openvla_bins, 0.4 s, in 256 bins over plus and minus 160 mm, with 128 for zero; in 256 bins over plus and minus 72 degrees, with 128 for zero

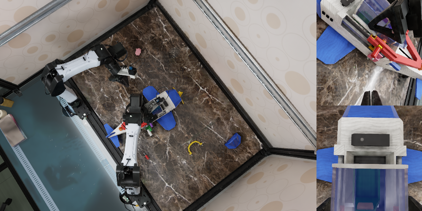R -36 19 1219, 41 -14 90, 54 83 -12, 81. L -167 -110 1190, 45 68 58, -38 73 -56, 2. Camera 1346, 0 -15 -99

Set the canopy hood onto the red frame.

123 130 130 127 129 129 209 128 128 128 128 128 128 4
